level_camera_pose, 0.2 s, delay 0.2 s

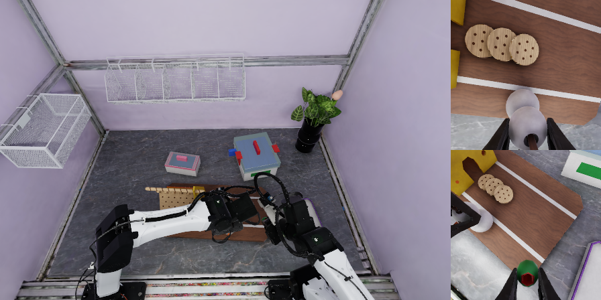R 136 763 312, -38 77 52, 80 1 59, 22. L 6 797 319, 10 94 33, 98 -16 14, 37. Camera 881, -1 77 64, 100 1 0
R534691328462577552580501559022 L502699330510594533598484514037

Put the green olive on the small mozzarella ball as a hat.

R534691328462577551580501559000 L501700330509594532598486514000
